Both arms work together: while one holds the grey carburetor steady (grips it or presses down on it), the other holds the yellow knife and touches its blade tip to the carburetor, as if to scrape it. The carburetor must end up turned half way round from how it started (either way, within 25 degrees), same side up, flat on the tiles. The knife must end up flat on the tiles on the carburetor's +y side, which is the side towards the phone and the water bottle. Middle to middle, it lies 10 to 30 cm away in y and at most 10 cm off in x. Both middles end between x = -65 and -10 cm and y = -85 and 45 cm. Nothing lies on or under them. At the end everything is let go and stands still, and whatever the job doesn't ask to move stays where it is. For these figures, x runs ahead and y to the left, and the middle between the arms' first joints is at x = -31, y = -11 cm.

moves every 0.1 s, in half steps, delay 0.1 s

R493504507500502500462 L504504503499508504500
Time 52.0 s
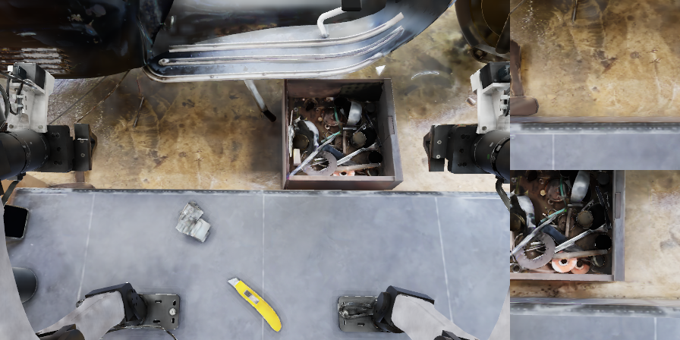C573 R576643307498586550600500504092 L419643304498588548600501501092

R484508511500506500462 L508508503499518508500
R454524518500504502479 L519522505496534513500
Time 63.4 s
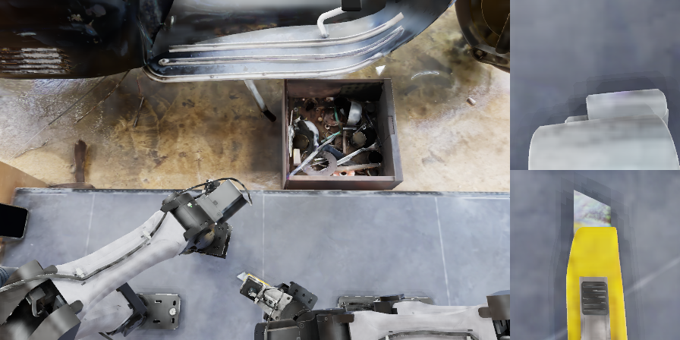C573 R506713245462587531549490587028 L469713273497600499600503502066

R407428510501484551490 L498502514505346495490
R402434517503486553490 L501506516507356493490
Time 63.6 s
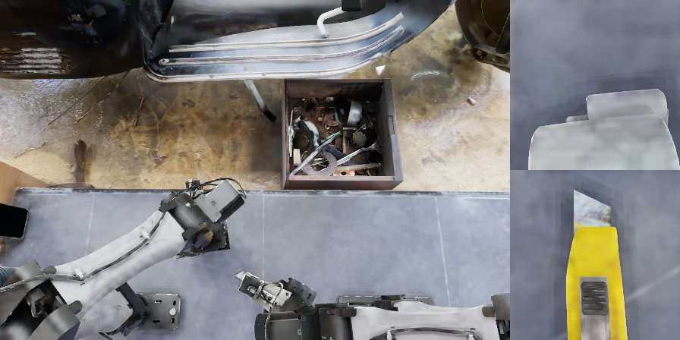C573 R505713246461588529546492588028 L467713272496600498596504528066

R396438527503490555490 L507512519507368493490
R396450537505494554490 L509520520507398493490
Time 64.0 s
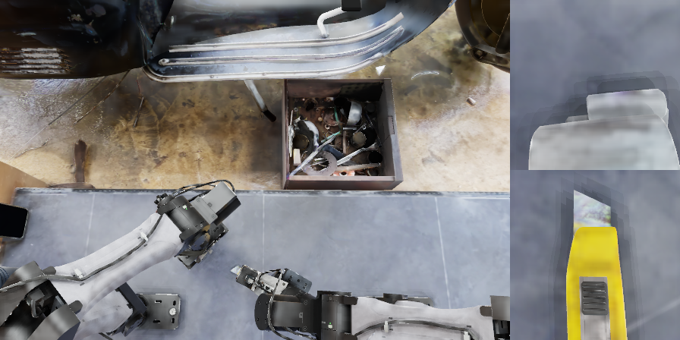C573 R503717251457587525544496590028 L466716272497600499562503578066

R405466542509500544490 L507518516503474496490
R402456536509500542490 L507512516503486496490
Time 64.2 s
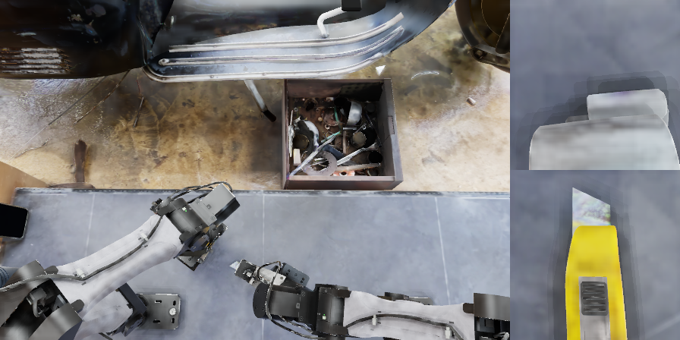C573 R502719253457587525545496589028 L466717272498600499558502582066

R409454533510500538490 L506510513502490498490
R414452530510500534490 L504508511500492500490
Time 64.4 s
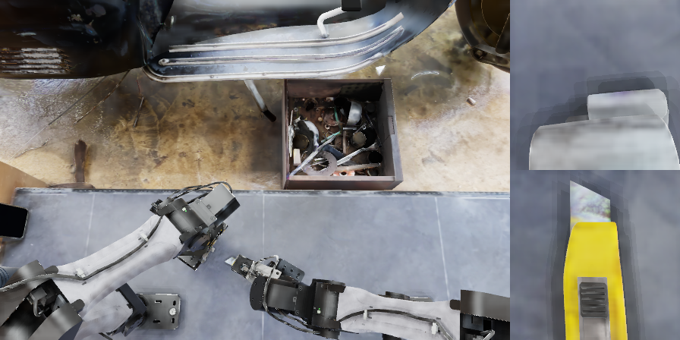C573 R499720254455586525545497589028 L467717272499600500556501583066

R418454528509500532490 L504506513500494500490
R428456530509500530490 L504506513
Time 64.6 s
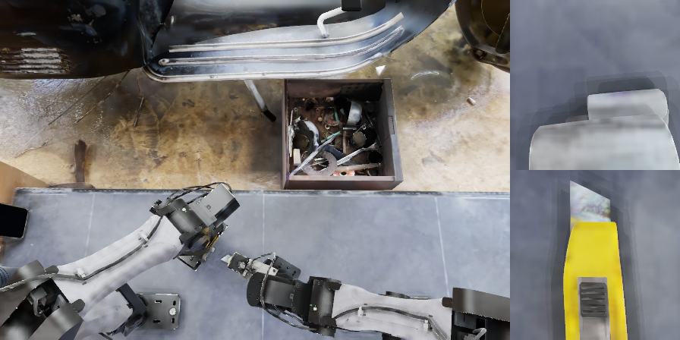C573 R497720256454585525545498589028 L467717272499600500555501583066

R438456530509498528490 L504508513
R446456531510500526490 L504506511
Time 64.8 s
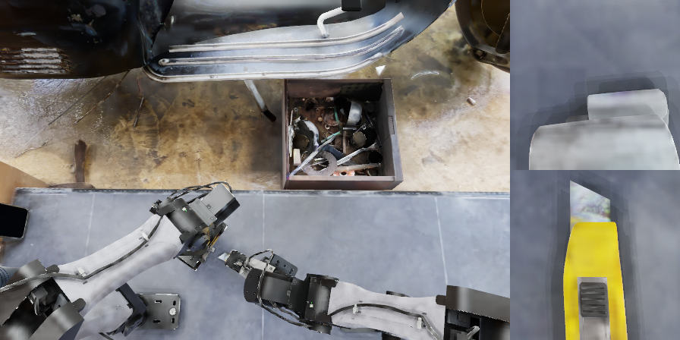C573 R496720256453585525545499589028 L467717272499600499555501584066

R450456532512500526490 L506506511
R451456534514502527490 L505506509
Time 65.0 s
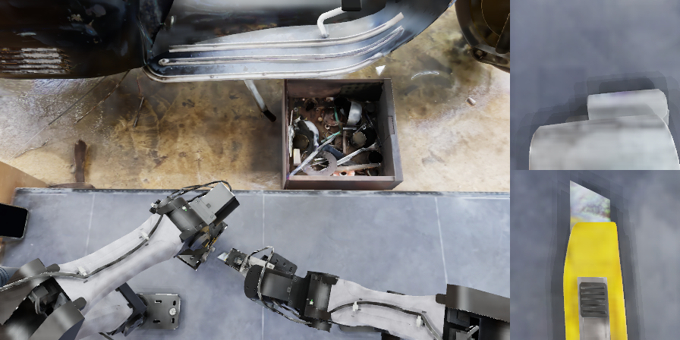C573 R496720257453585523544500590028 L467717272499600499554502584066

R453456537514504527490 L505506509
R454456533514506525490 L503504507
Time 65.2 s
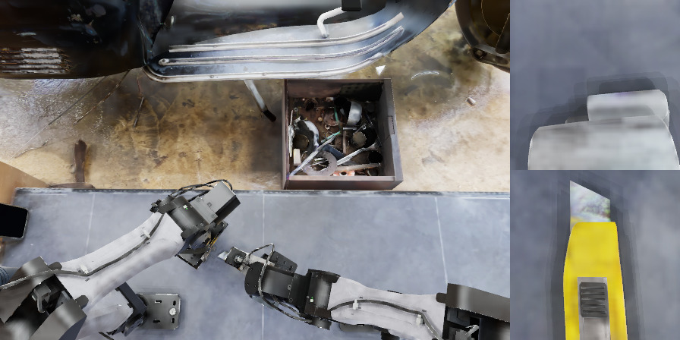C573 R496720257453585523544501590028 L467717273499600499554502584066

R452456528514504525490 L503504507
R453456526514504525490 L503504507
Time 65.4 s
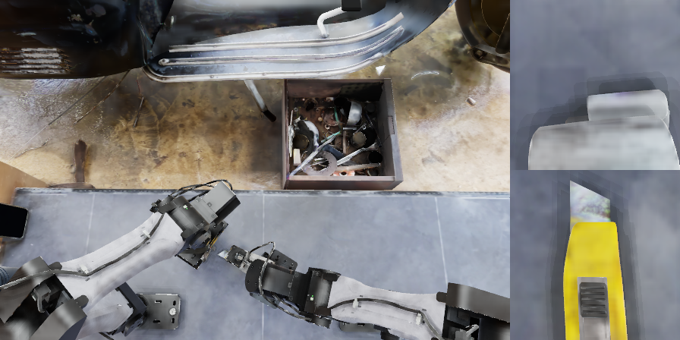C573 R496720258453585523544501590028 L467717273499600498554502584066

R453456526514504525490 L503504507
R453456526514504525490 L503504507
R453456526514504525490 L503504507
R453456526514504525490 L503504507
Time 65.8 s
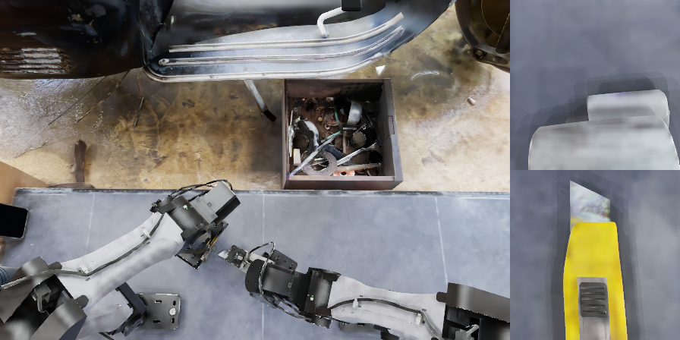C573 R496720258453585523544501590028 L467717273499600498554502584066

R453456524514504525490 L503504507
R452458520512504526490 L503504507
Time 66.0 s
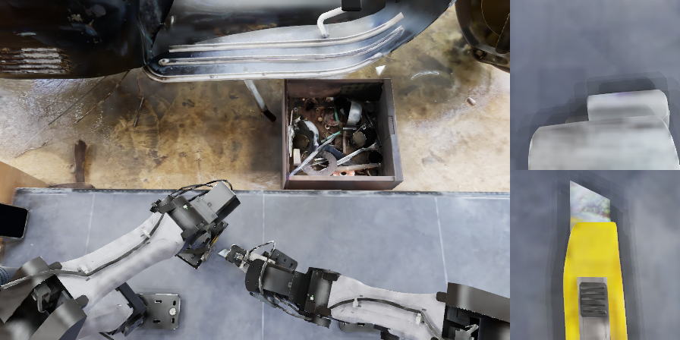C573 R496719259453585525545499589028 L467717273499600498554502584066

R453460516508502526490 L503504507
R458464511506500523490 L503504507
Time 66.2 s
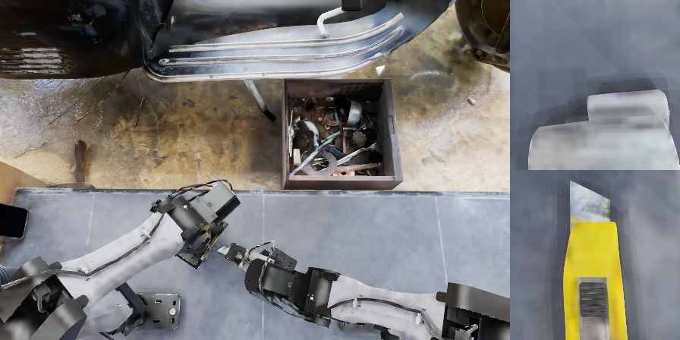C573 R494718260451583527546498589028 L467717273499600498554502584066

R466470506505500519490 L503504507
R473476505504500515490 L503504507
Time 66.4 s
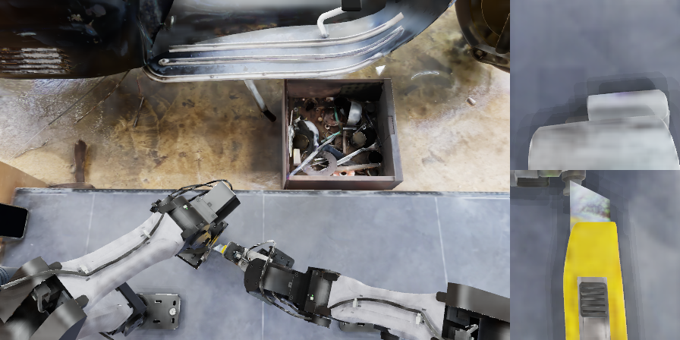C573 R493717261448581528546499589028 L467717273499600498554502584066

R481482503501500508490 L503504507
R481482503501500508490 L503504507
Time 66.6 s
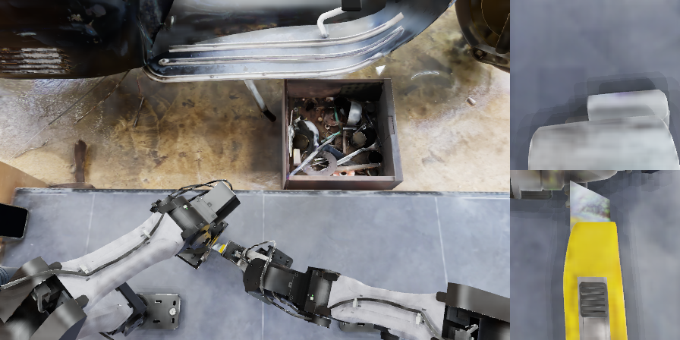C573 R492717261448580528546499589028 L467717273499600498554502584066

R482482501501500508490 L503504507
R482482501501500508490 L503504507
R483484503501500508490 L503504507
R483484503501500508490 L503504507
R483484503501500508490 L503504507
R486486502501500508490 L503504505
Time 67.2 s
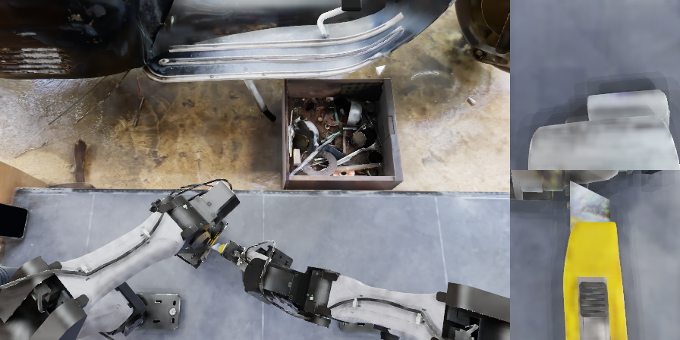C573 R492717261447580528546499589028 L467717273499600499553502585066

R486486502501500508490 L505504505
R486488502501500508490 L505504505
R487488502501500508490 L505504505
R487488502501500508490 L503504505
R487488502501500506490 L504504503
R488488500501500506490 L503504505
R487488502501500506490 L503504505
R487488502501500506490 L504504503
R489488504501500506490 L504504503
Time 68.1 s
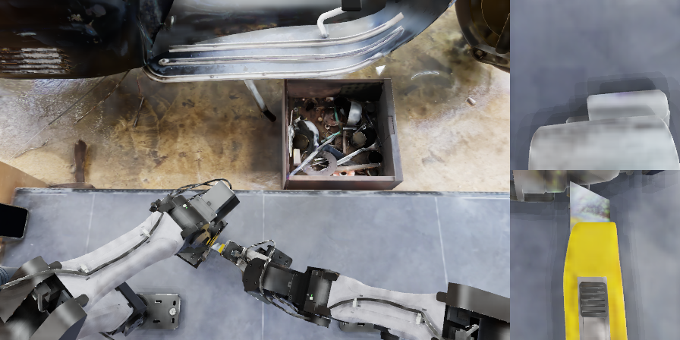C573 R492716261447580528546499589028 L467717273498600499553502585066

R489490502501500506490 L506504503
R494494501 L506504501
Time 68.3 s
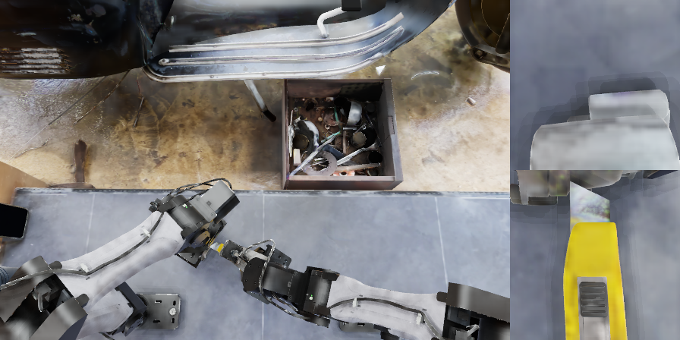C573 R490715262446579529546499589028 L466717274497600500553502585066

R503502496 L509506497
R528526491496500487490 L511506496
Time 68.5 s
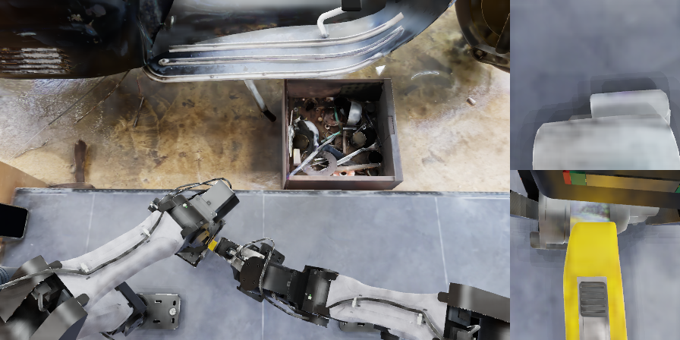C573 R482707264435569532546503589028 L466717274496600500553502585066

R562564482491500470490 L511504496
R568574481490500464490 L511504496
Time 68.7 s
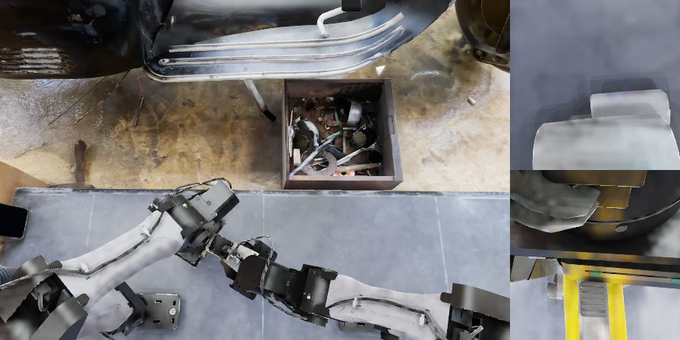C573 R481706264433567532546503589028 L466717274496600500553502585066

R566570483492500466490 L511504496
R558560484491500468490 L511504496
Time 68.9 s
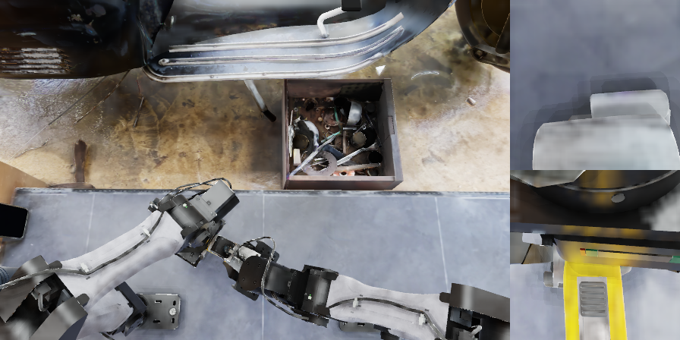C573 R484709263436570531546503589028 L466717274496600500553502585066

R549550488493500472490 L511504496
R536536490494500479490 L511504496
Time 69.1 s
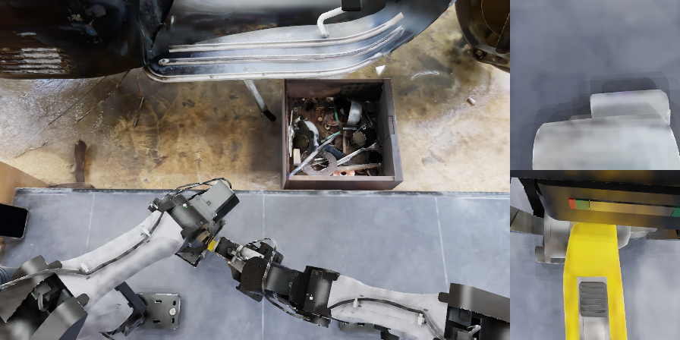C573 R486711263438572531546502589028 L466717274496600500553502585066

R500500500500500500490 L500500500500500500490
R500500500500500500490
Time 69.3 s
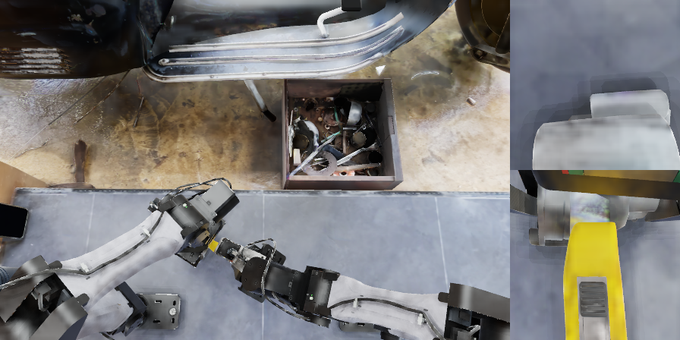C573 R487712262440574530546501589028 L466717274496600500553502585066

R496496501
R496496501
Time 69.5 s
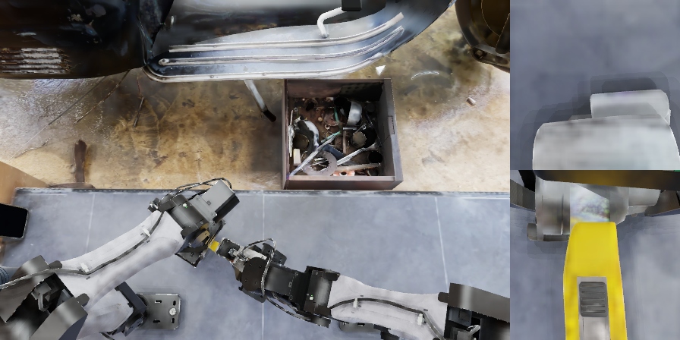C573 R487712262441575530546501589028 L466717274496600500553502585066

R509500497500502498490
R519506495499504494490
R535504488497504491490
R546504480498502487490
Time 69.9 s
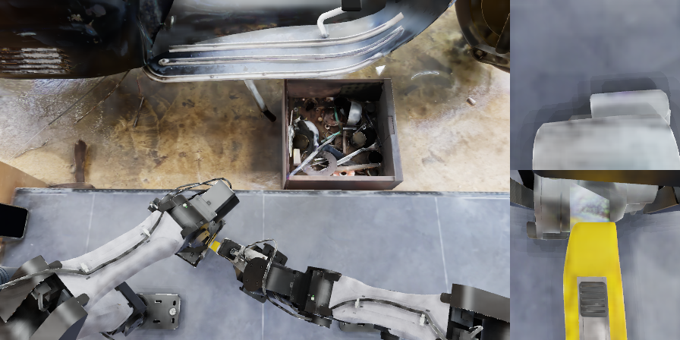C573 R488712262441575530547502588028 L466717274496600500553502585066

R548500478498502487490 L502500502500500498527
R546498480500502488490 L502500500500500500527
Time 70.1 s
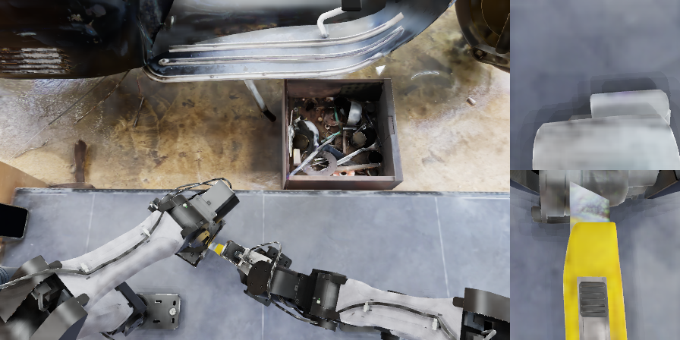C573 R491711259441575528546503589028 L466717274496600500553502585068

R537496488500504488490 L500498500500500500524
R532494493502504486490 L495496495
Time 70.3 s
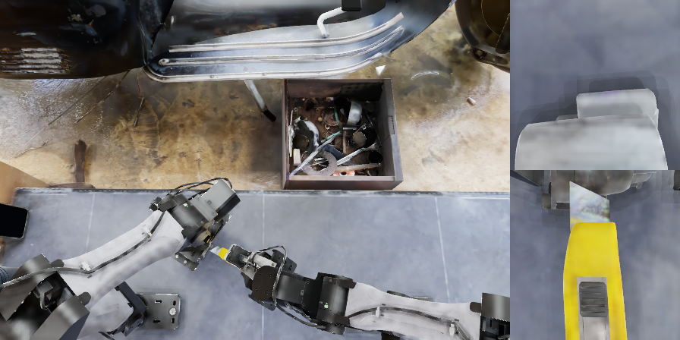C573 R493710258441576528546503589028 L466718275497600501553500585091

R524492500502504486490 L493486491
R516482503502504488490 L492480490495500503500
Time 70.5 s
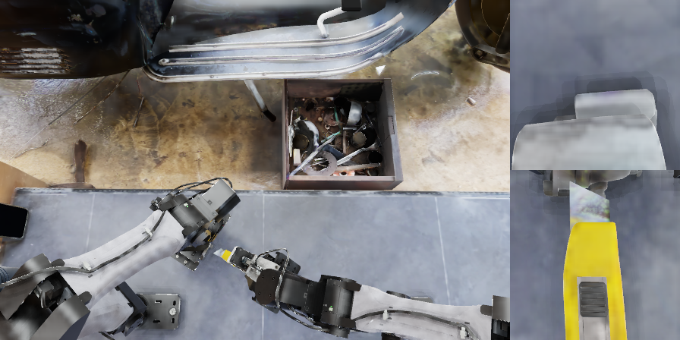C573 R495710257443577528546502589028 L466718275497600501553500585091

R507470505503502492490 L490452488
R501460506 L490424488
